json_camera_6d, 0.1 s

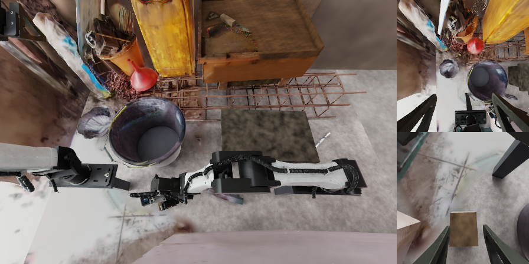R -169 300 706, -55 54 63, -37 -84 40, 59. L -431 -233 382, 3 -5 100, 100 3 -3, 94. Camera 872, -1 -43 -90
{"right": {"position": [-0.169, 0.300, 0.706], "rotation": [-0.750, 0.010, -0.661, -0.366, -0.840, 0.401], "gripper": 0.059}, "left": {"position": [-0.431, -0.233, 0.382], "rotation": [0.027, -0.998, -0.053, 0.999, 0.029, -0.031], "gripper": 0.094}}

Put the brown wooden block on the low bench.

{"right": {"position": [-0.169, 0.300, 0.706], "rotation": [-0.749, 0.011, -0.662, -0.367, -0.839, 0.401], "gripper": 0.057}, "left": {"position": [-0.431, -0.233, 0.382], "rotation": [0.027, -0.998, -0.053, 0.999, 0.029, -0.031], "gripper": 0.094}}
